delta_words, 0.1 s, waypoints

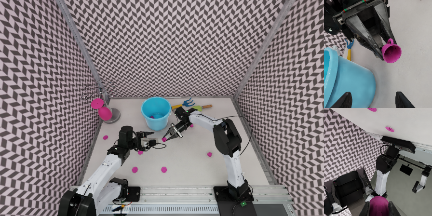R 7 733 369, -81 29 -51, 59 42 -69, 23. L -68 711 364, 75 44 49, 12 63 -77, 52. Camera 887, -2 77 64, 100 2 0

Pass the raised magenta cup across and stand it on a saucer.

R left 2 down 9 near 8 tipnear 7 tipleft 1 close 6 L right 12 down 4 near 20 tipaway 13 cw 6 tipright 2 open 1
